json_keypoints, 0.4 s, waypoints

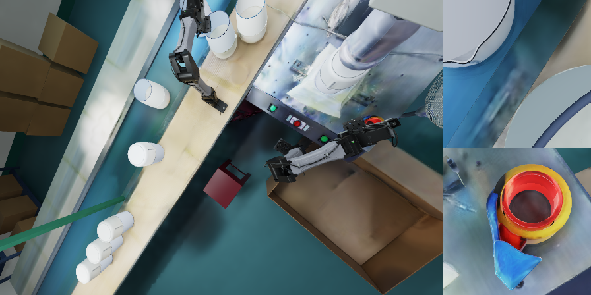R 244 -451 168, 55 -30 -78, -49 -87 -1, 80. L 326 536 152, 36 34 -87, 55 -83 -10, 9. Camera -49 -142 968, -18 22 -96, 55 -79 -28
{"right": {"points": [178.5, -414.2, 261.4, 268.9, -407.2, 168.2, 219.4, -494.1, 167.4]}, "left": {"points": [283.0, 495.0, 256.1, 333.9, 523.6, 150.2, 318.1, 547.6, 153.1]}}

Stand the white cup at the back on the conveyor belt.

{"right": {"points": [177.5, -413.5, 260.6, 269.0, -406.2, 168.3, 219.6, -493.9, 167.3]}, "left": {"points": [253.2, 505.0, 298.9, 297.8, 542.2, 193.4, 284.6, 558.0, 195.4]}}
